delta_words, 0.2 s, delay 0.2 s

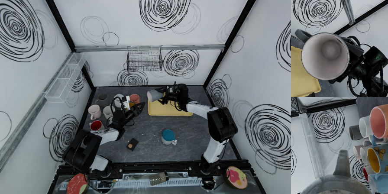R 82 638 570, -92 15 36, 7 97 -23, 73. L -19 626 468, 72 -12 69, 29 -84 -45, 44. Camera 875, 0 76 65, 100 0 0

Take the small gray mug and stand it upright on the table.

R down 2 away 2 tipaway 0 close 41 L left 1 up 4 tipaway 1 open 1
